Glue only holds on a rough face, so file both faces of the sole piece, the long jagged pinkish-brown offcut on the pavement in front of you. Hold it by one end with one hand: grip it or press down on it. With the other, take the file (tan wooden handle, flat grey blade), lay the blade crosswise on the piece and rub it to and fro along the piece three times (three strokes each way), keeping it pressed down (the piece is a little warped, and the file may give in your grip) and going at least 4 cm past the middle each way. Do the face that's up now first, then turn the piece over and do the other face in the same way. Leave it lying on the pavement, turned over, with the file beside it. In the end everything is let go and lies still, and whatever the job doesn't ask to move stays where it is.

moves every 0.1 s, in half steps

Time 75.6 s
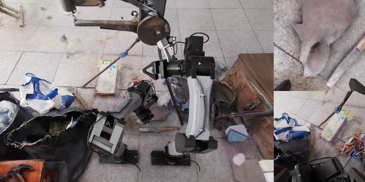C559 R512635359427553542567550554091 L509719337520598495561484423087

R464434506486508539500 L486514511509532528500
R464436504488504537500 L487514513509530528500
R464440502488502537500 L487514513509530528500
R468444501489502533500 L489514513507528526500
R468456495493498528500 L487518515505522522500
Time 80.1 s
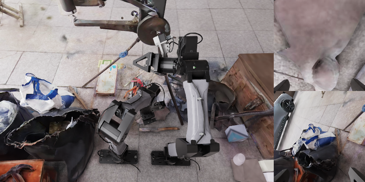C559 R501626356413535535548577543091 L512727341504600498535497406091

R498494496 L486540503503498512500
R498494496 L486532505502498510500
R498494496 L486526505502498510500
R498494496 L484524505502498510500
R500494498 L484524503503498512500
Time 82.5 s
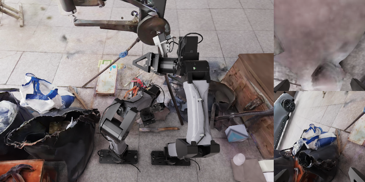C559 R501625356413534535547576544091 L512731341502600498534498406091

L490510502502498506500
L490510502502498506500
L488514501502498506500
L488518499502498506500
L488518499502498506500
L488514501502498506500
L490512502502498506500
L490512502502498506500
L490512502502498506500
L490512502502498506500
L488512503502498506500
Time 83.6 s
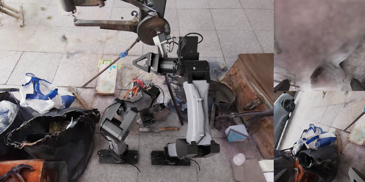C559 R501625356413534535547576544091 L512732341502600498534498406091

L488512503502498506500
L490510500502498506500
L492508502502498506500
L492508500500498506500
L492508500
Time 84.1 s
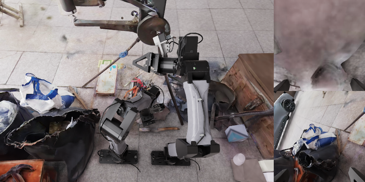C559 R501625356413534535547576544091 L511732341501600499534499406091

L492508500
L492508500
L492508500
L494506500
L494506500
L496506498
L496506498
L496506498500498502493
L496506498500498502493
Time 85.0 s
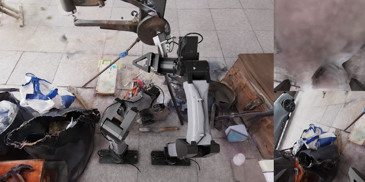C559 R501625356413534535547576544091 L511732341501600499534499406087

L496506498500498502486
L496506498500498502486
L496506498500498502486
L496506498500498502486
L496506500500498502486
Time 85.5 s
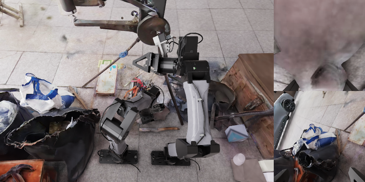C559 R501625356413534535547576544091 L511732341501600499534499406062

L496506500500498502486
L496506500500498502486
L496506500500498502486
L496506500500498502493
L496506500500498502493
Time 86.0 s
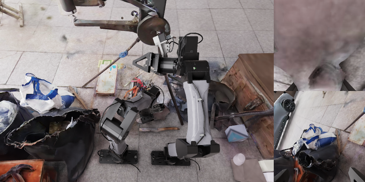C559 R501625356413534535547576544091 L511732341501600499534499406058

L496492500500498502493
L496478500
L498468498508486494490
L498460498513474483490
L500448494519466475490
L510442498525462467490
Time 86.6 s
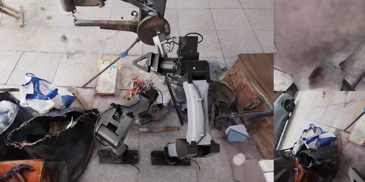C559 R501626356413534535547576544091 L509729339503600504543502410058

L516440505524460461490
L520442507524458455490
L522440507522460453490
L526436505522460449490
L528432507522462447490
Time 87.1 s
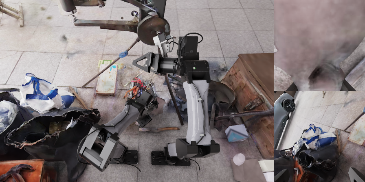C559 R501626356413534535547576544091 L508722337519596520564503424058

L528430507522464447490
L528428507522464445490
L528426507519466443490
L528422507519468441490
L528420507519470441490
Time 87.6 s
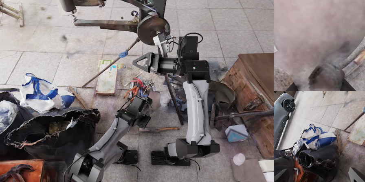C559 R501626356413534535547576544091 L509714335536586535580491440058

L528418507519472439490
L528414505519474439490
L526412505519476437490
L526406505521478435490
L524404505521480435490
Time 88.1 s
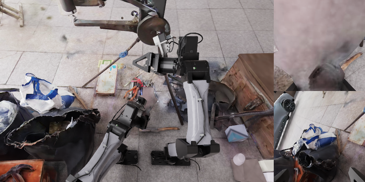C559 R501625356413534535547576544091 L510705334551571549584471455058

L526402503521484435490
L526398503521486433490
L524394501521488433490
L522390499521490431490
L522384497523494431490
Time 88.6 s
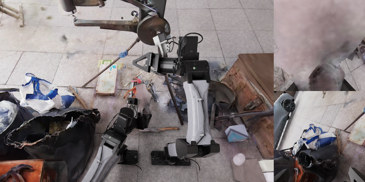C559 R501626356413534535547576544091 L511695333563549560576446463058

L520380495523496431490
L520378491525500431490
L518374489527502431490
L515370485527506431490
L513366483527508431490
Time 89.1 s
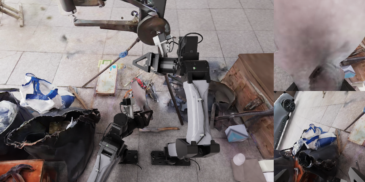C559 R501626356413534535547576544091 L513684332572523565555424466058

L511362479529512431490
L511358475533516430490
L509354472535518432490
L508350466537522434490
L506344460539524434490
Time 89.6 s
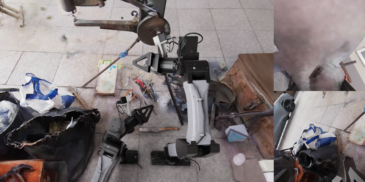C559 R501626356413534535547576544091 L515671333577494563524411463058

L502342458541526436490
L502344458539528438490
L500346458539532442490
L498344452543534444490
L494338448548538446490
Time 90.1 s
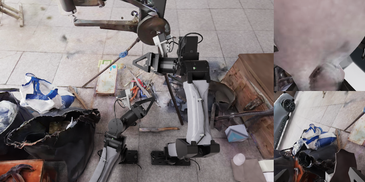C559 R501626356413534535547576544091 L517656335578467553490409459058

L491362440548530458490
L489360434552532460490
L480362409564524465490
L478380413561516473490
L474388405563510479490
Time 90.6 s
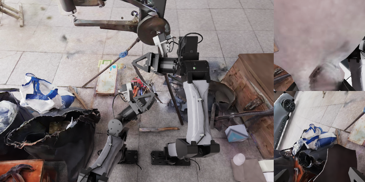C559 R501626356413534535547576544091 L518644333577448539468418453057

L472396405561506481490
L476412417553504486490
L483426431543502488490
L485438445536500492490
L488446453532500493490
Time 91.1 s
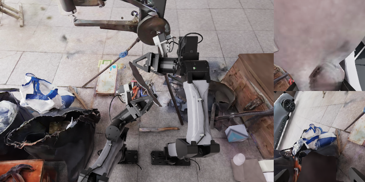C559 R501626356413534535547576544091 L516638327574440530464427443057

L488448457530500495490
L492456466522500497490
L497466476514500499490
L497470484510500502490
L499474488508500502490
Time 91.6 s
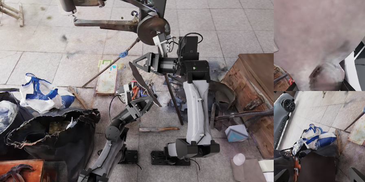C559 R501625356413534535547576544091 L516639327574440530464426443057

L499474488508500502490
L500474490506500502490
L502476490506500502490
L502474490506500502490
L499468484510500502490
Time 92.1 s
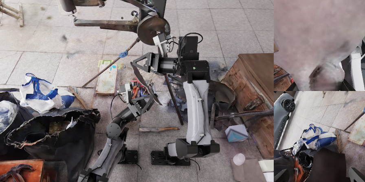C559 R501625356413534535547576544091 L517642330576445535466421449057

L495464480514500499490
L495460476518500499490
L495456472520500497490
L495454470522500497490
L495454470522500497490
L493454470522500497490
L493454470522500497490
L495454470522500497490
L495454470522500497490
L495454470522500497490
L493454470522500497490
L493454470522500497490
L493454470522500497490
L495454470522500497490
L495454470522500497490
L495454470522500497490
L493454470522500497490
L493454470522500497490
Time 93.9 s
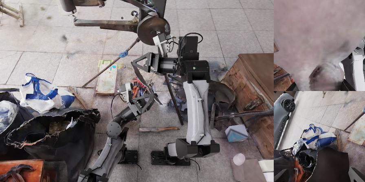C559 R501625356413534535547576544091 L517642331576446535466420450057

L495460474520500497490
L495464474518500497490
L495464474518500497490
L495464474518500497490
L495466476518500497490
L495464476518500497490
L495464476518500497490
L495462474518500497490
L495462474518500497490
L495464474518500497490
L495466476518500497490
L495466478518500497490
L493466476518500497490
L493464472518500497490
L495464472518500497490
L495464474518500497490
L495466476516500497490
L495468478516500499490
L495466478516500497490
L495468478516500497490
L495466476516500497490
L495466476518500497490
L495466476516500497490
L495466478516500497490
L495464476518500497490
L495466478516500497490
L495464476518500497490
L495464474518500497490
L495464474518500497490
L495464474518500497490
L495466476518500497490
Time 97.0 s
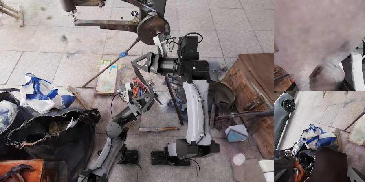C559 R501625356413534535547576544091 L517641330576445535466421449057

L493466478516498497490
L495472480514500499490
L495476482514500499490
L497478486512500499490
L497480486512500499490
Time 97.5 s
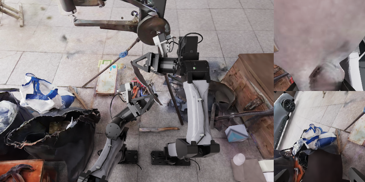C559 R501626356413534535547576544091 L517639329576444533465422447057

L497480486510500500490
R490510506496498500500 L497480486512498499490
R483516513492494500500 L497480486510498500490
R485518515492494500500 L497480486510498500490
R481516513492492500500 L496480490510498500490
R478508507496492500500 L496482492510498500490
R476502499498490500500 L498480490510498500490
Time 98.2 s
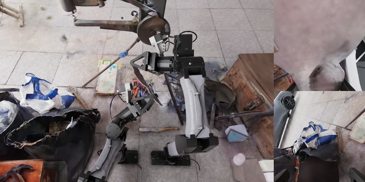C559 R498629358411536530546578542091 L517639328576444532465423447057

R476502499498492500500 L497482488510498500490
R480502501498492500500 L497482488510498500490
R480502501498492500500 L498482490510498500490
R484502503 L498482490510498500490
R486502501 L498482490510498500490
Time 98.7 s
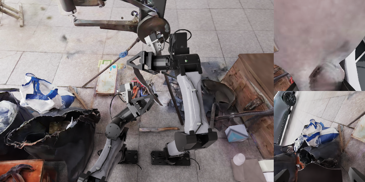C559 R494630359410536526544579543091 L517639328576444532465423447057

R486500499500496500500 L498482490510498500490
R490500500 L498482490510498500490
R492500500 L498482490510498500490
R496498502 L498484492510498500490
R496498502 L498490492506500500490
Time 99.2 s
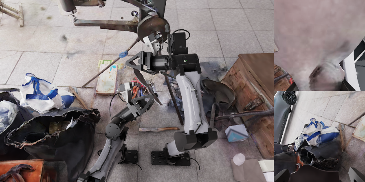C559 R493630359410536524544579543091 L516637328576443531465424445057

R496498502 L498494494
R496498502 L500496494
R496498502 L498496494
R496498502 L498494494
R496498502 L498496494
L498494494
L498494494
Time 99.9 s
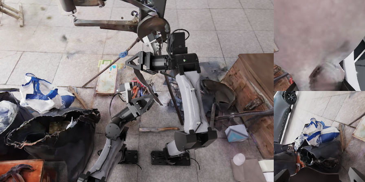C559 R493630359410536524543579543091 L517637327576443531465424445057

L498494494
L498494494
L498494494
L498496496
L498496496
L498496496
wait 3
R500494496502500500500
R502486494504500502500
R502486494
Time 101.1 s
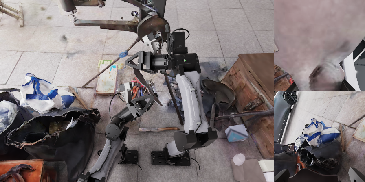C559 R493629359410536524543579544091 L516637327576443530465425444057

R502490494
R502494494
R502494494
R502494494502500500494
R502494494502500500494
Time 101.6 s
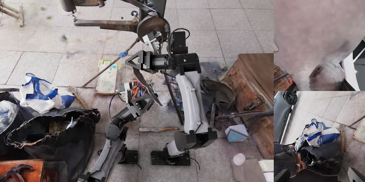C559 R493628359410535525543579545087 L516637327576442530465425444057

R502496494502500500488
R502498494500500500488
R502498496500500500488
R502498496500500500488
R502500496500500500488
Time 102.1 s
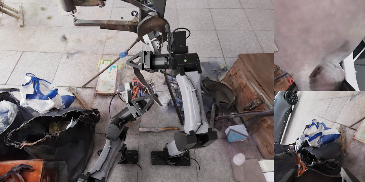C559 R493627359410535525543578545066 L516637327576442530464425445057

R502502496500500500488
R502504496500500500488
R502504496500500500494
R502504496500500500494
R502504496500500500494
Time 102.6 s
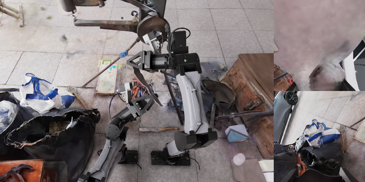C559 R493627359410535525543578545064 L516637327576442530464425445057

R502504496500500500504
R502504496
R502504496
R502504496
R502504496
R502504496
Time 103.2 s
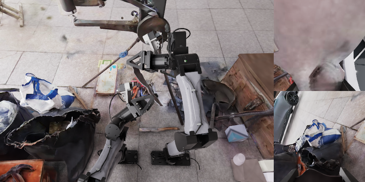C559 R493627359409534525542579546064 L516637327576443530465425444057

R502506496
R502506496
R502506496 L500500500502498498527
R502506496 L500500500502498498527
R502504496 L500502502500500498518
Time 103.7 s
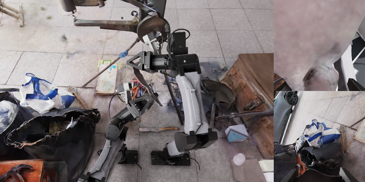C559 R493628359410534525542579545064 L516636326575441530466427441083

R502498496 L502506504
R502496494 L504510506492504502500
R502496494 L506512508490504502500
R502496494 L490524502490504502500
R502496494 L474538495490504502500
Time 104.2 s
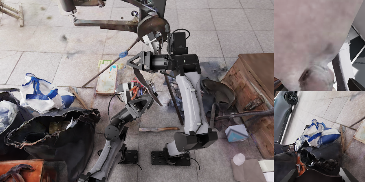C559 R493628359410535525542579545064 L514635326574440530467428439083

R510524502508498492500 L464542494490496502500
R518554509517498483500 L463542488490492502500
R523572513521498479500 L473538489488492503500
R523584513523496477500 L478536497486490507500
R519580511529492477500 L483546519476490509500
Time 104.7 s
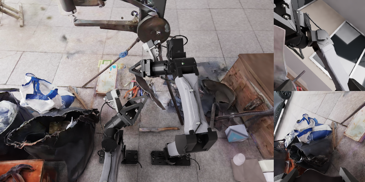C559 R495641359413543524549572550064 L505634321569436534477436426084

R514578507533490476500 L483552533470488509500
R512576505535486478500 L486550537466488510500
R510574506537484478500 L488546539464488510500
R508576506537484480500 L486540541464488510500
R506576504535482480500 L484534543466486510500
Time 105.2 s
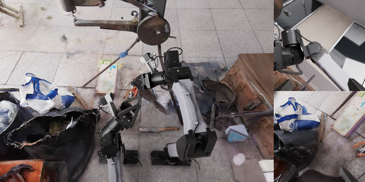C559 R497660357417552522553557563064 L501635321566440545494435424084

R504576500535480480500 L482528539468484507500
R502572502535480480500 L483526529472486507500
R502576498533478480500 L491528526472492503500
R498576496533476480500 L495532530472500499500
R496572494531474483500 L499532530472506497500
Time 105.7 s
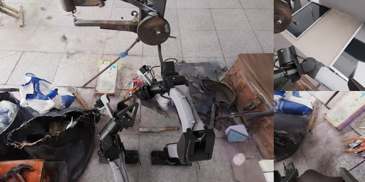C559 R499678354422560519550541576064 L499634322562444555506434425084

R496574494529472483500 L499532530474508497500
R496574494529472483500 L499530528476508497500
R496572494527472485500 L499528526476508495500
R494578492525472485500 L499528528476508495500
R494582492525470485500 L499528528476508495500
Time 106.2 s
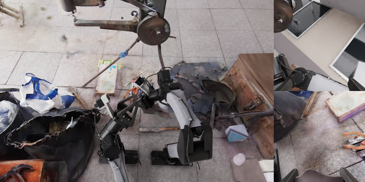C559 R499693350426566514540525588064 L499635322562444555506434425084

R494578494521472485500 L497528528476506495500
R494582494519470485500 L497528528476506495500
R494590494519468483500 L497528526476508495500
R494584492515470485500 L499526526478508495500
R496582490515470485500 L499526526476508495500
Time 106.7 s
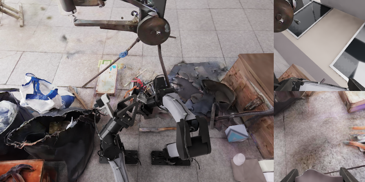C559 R498708347431572508524513596064 L499635322563445555506433426084

R496574492515472487500 L499528526476508495500
R496572490514472489500 L497526526476508495500
R496558492510478492500 L499526524478508495500
R496550494508482494500 L499526524476508495500
R496542494506484494500 L499526526476508495500
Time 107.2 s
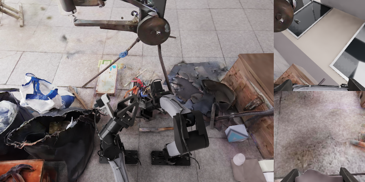C559 R498718345435576504510503599064 L499635322563445555506433426084

R498542490504484494500 L499526526476508495500
R498540490502486494500 L499526524478508495500
R497538488500488496500 L499526524478508495500
R497536488498490496500 L499526524478508495500
R497536488498490496500 L499526526478508495500
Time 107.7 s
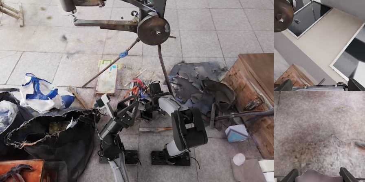C559 R498722345437577503503499600064 L499635322563445555506433426084

R497536488498490496500 L497526526476508495500
R497530488496492496500 L497526526476506495500
R498526490496494496500 L497526526476508495500
R498520490494496498500 L499526526476508495500
R498518490494498498500 L499526524478508495500
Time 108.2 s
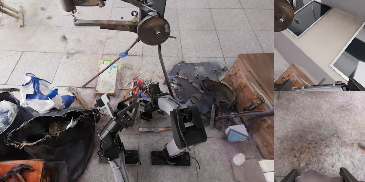C559 R498724344438578502499497600064 L499635322563445555507433426084

R498518490492500498500 L497526526476508493500
R498518490492500498500 L497524526478508493500
R498518490492500498500 L497526526478508493500
R498518490492500500500 L497526526476508493500
R498518490492500500500 L497526526476506493500
R498518490492500500500 L497526526476506493500
R498518490492500498500 L497524526478506495500
R497518488492500498500 L497522522480506495500
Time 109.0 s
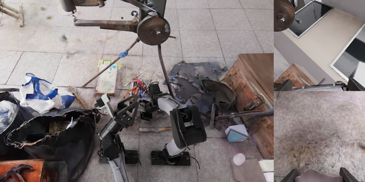C559 R498725344438578502498497600064 L499636323563446556506432427084

R498514490492500500500 L497522522480506495500
R498512492494500500500 L497522524480508495500
R498510494494500500500 L499522522480508495500
R498510492494500500500 L499524522478508495500
R498510492492500500500 L499524522478508493500
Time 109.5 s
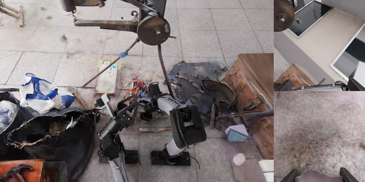C559 R498725344438578501498497600064 L499635323563446556506432427084

R498510492492500500500 L499524522478508495500
R498510492494500500500 L499524522478508495500
R498510492494500500500 L497522522480506495500
R498508494494500500500 L499524522478508493500
R498508494494500500500 L499524522478508495500
R498508494494500500500 L499524522478508495500
R498510492494500500500 L497522522480506495500
R498508494494500500500 L499524522478508493500
R498508494 L499524522478508495500
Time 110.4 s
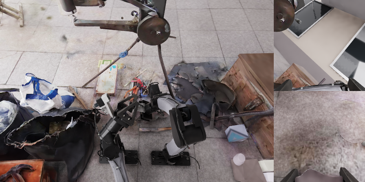C559 R498725344438579500498498600064 L499635323563446556506432427084

R498506494 L499524522478508495500
R498506494 L497522522480506495500
R498512494 L499524522478508495500
R498518494 L499524522478508493500
R498524492 L499524522478508493500
R498526492 L499524522478508495500
R498526494 L497522522480506495500
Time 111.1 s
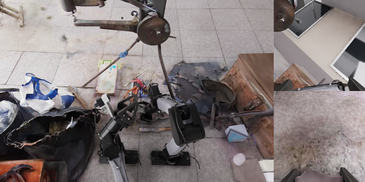C559 R498728343438579500498499600064 L499635323563446556506432427084

R496524496 L497522522480506495500
R496518496 L499524522478508495500
R496512498 L499524522478508493500
R496508498 L499524522478508493500
R496506496 L499524522478508495500
